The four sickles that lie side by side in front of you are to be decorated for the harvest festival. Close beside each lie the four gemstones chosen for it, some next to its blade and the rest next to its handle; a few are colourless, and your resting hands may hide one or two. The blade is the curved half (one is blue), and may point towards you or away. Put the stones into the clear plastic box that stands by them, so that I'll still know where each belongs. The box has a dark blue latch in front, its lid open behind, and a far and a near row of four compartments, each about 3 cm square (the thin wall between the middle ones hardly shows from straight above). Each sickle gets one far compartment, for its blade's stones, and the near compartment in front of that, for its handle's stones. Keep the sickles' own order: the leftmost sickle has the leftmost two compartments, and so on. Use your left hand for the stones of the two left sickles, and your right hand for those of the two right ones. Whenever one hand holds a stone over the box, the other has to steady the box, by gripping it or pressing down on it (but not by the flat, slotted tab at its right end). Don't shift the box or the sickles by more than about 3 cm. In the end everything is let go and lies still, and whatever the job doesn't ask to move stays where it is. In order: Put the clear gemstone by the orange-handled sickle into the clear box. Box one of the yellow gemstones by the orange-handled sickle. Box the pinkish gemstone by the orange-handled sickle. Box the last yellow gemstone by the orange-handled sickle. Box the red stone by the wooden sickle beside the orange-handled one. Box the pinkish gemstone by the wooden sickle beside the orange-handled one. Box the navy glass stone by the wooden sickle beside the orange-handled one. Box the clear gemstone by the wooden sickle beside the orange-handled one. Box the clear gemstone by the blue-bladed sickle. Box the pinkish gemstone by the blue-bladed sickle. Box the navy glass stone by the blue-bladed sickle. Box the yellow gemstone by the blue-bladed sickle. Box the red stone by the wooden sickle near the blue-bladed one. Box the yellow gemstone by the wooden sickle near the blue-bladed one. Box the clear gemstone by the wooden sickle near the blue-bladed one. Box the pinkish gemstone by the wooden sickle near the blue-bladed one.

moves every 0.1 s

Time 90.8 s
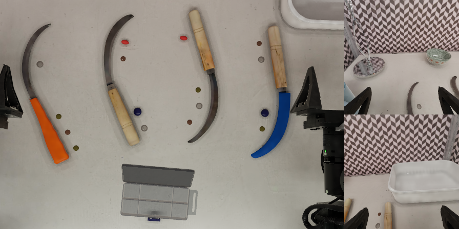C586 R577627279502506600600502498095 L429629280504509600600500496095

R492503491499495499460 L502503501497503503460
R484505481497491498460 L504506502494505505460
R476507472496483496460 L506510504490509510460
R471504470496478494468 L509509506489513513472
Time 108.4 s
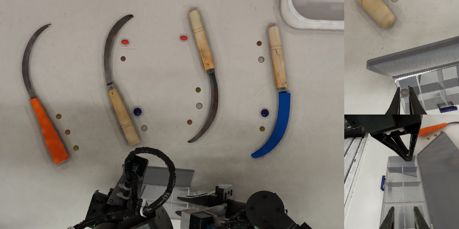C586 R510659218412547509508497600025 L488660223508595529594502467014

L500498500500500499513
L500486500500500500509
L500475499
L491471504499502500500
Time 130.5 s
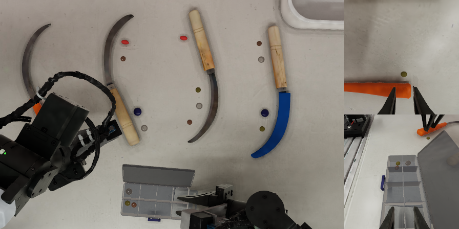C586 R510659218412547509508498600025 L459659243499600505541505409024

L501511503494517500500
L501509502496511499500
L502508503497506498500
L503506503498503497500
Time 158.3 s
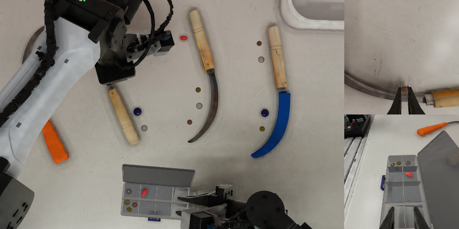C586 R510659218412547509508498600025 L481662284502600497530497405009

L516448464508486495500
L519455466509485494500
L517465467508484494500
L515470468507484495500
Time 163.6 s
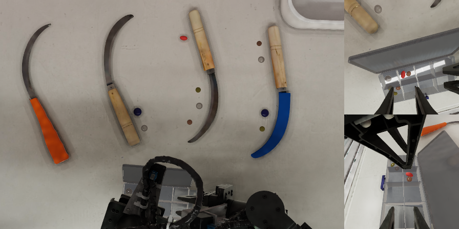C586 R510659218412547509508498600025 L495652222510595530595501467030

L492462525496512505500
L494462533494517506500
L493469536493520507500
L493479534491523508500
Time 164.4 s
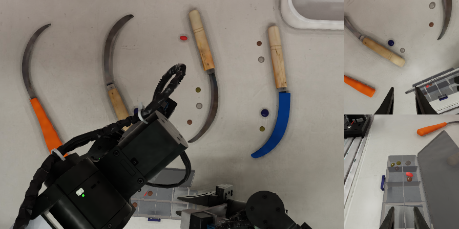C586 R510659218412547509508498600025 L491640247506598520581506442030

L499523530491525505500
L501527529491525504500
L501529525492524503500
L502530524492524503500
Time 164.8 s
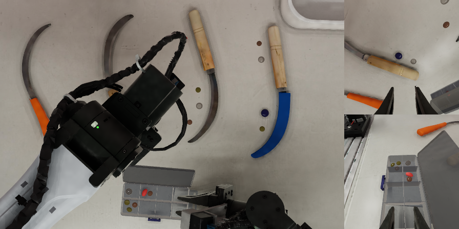C586 R510659218412547509508498600025 L490648257502599512567507427030

L502529519492524502500
L503527516492523502500
L503523510492523502500
L503520507492522502500
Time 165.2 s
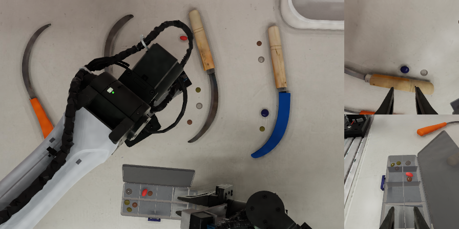C586 R510659218412547509508498600025 L490656262500600506551506414030

L502518503493518501500
L501517501493514501500
L500515500494509500500
L501514500495506499500
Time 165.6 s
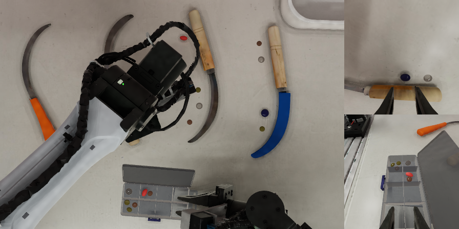C586 R510659218412547509508498600025 L490661263497600503539504408030

L500510500496504498500
L501508501496502498500
L500508500496501498500
L500508499496501498500
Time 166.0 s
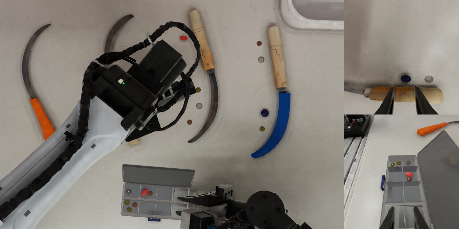C586 R510659218412547509508498600025 L490661263497600504538504408030

L500508499496501498500
L500508499496501498500
L500507499496501499500
L501508499497501499500
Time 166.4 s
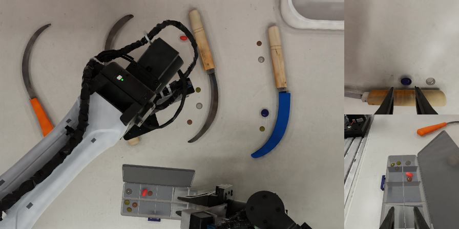C586 R510659218412547509508498600025 L490663263498600501538502407030

L502507499
L502506500
L502506501
L501505500
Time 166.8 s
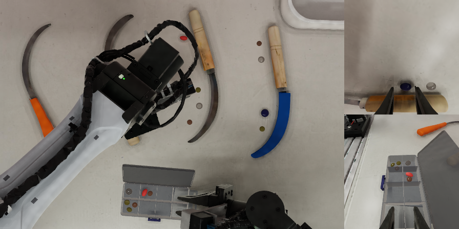C586 R510659218412547509508498600025 L490664263499600500537501407030

L499505498
L498503498
L498502498
L499502498
L499502498
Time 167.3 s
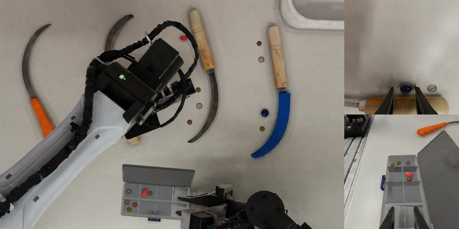C586 R510659218412547509508498600025 L490665263500600500537501407030

L499502498
L499501499
hold
hold
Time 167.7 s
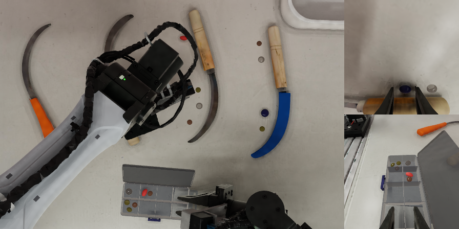C586 R510659218412547509508498600025 L490666263499600500537500407030

L500500499500499500479
L500500499500500500479
L500500500500500500489
L500500500500500500495
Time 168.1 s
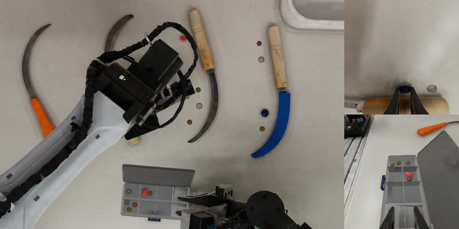C586 R510659218412547509508498600025 L490666263499600500537500407015

L500500500500500500495
L500500500500500500495
L500494499500498500505
L500487499501497499500
L500473493502493498500
L501458488503489497500
L502444477504486496500
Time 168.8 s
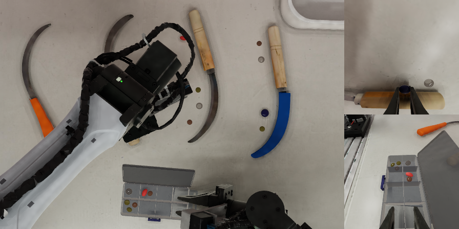C586 R510659218412547509508498600025 L489662261499600500543500410015

L506434469506485495500
L508438459506484495500
L506447453505484495500
L503461453504482496500
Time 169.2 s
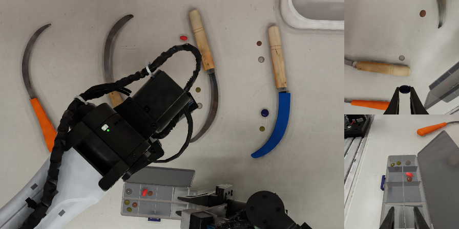C586 R510659218412547509508498600025 L492646249504600506554502416015

L501470456504481497500
L502480459505481496500
L503486460506481496500
L504495462508481495500
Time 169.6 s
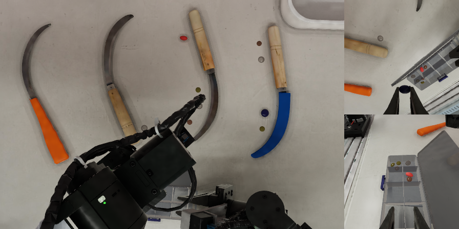C586 R510659218412547509508498600025 L492643235504600506564502423015

L506500466509480494500
L507506471510480493500
L509509476510480492500
L510508483511480492500
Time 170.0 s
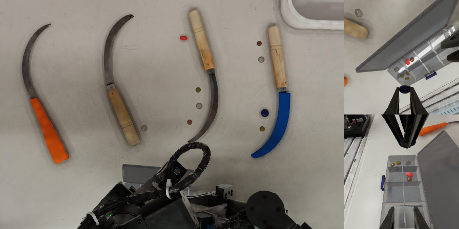C586 R510659218412547509508498600025 L492648221503599510574504433015

L511507488511479491500
L511504494511479490500
L510503497511480490500
L510500500511480490500
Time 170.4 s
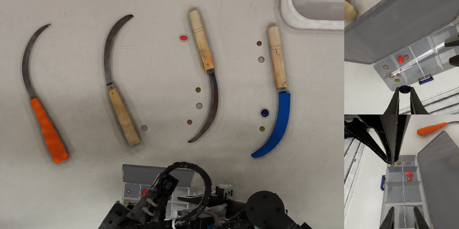C586 R510659218412547509508498600025 L493655214504599516585505448015

L509499502511481490500
L509497504511482491500
L508496505511482491500
L508496506510486492500
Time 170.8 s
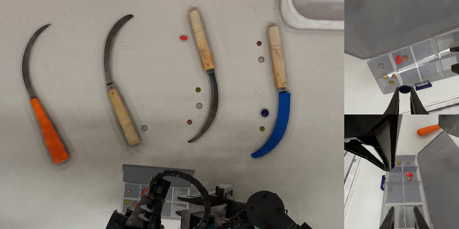C586 R510659218412547509508498600025 L494658213505597522592504461015

L506497506508490494500
L505495507507494495500
L505493507506496496500
L504493506505498497500
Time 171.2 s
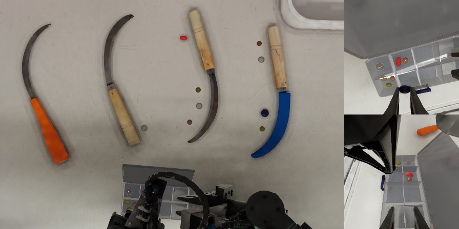C586 R510659218412547509508498600025 L495659213507597525594502467015

L503493505505498498500
L502496505505499498500
L502499505505499498500
L502500504504499499500
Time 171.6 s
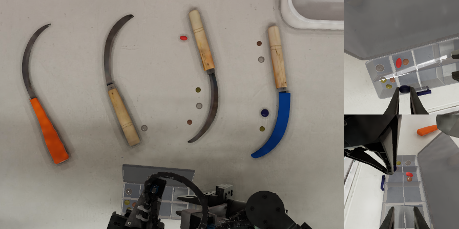C586 R510659218412547509508498600025 L495660213507596526595502467015

L503498504504499499500
L503497504504499499500
L502497503503500499500
L502497503503500499500
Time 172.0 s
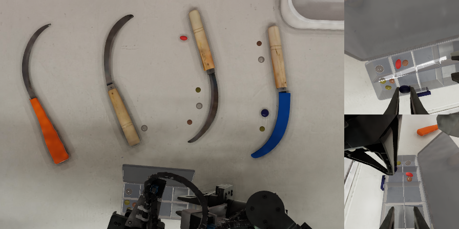C586 R510659218412547509508498600025 L495660214508596527595501468015

L502497503
L501497502
L501498502
L500498501
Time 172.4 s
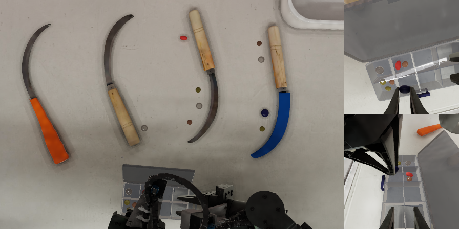C586 R510659218412547509508498600025 L496659214508595529595502468015

hold
hold
hold
L500499500500500500514
